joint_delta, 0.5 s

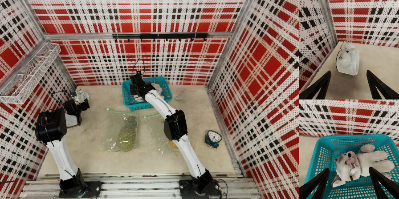R joints 34 146 144 -40 22 15, 581 4 166, 77 6 -63, 12 -99 4, 94. L joints 16 125 61 46 4 1, 547 450 69, 93 20 -31, 21 -98 0, 86. Camera -110 -48 869, 64 -1 -77, -1 -100 0

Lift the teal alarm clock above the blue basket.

R504499524464509505501 L505423418523503502501
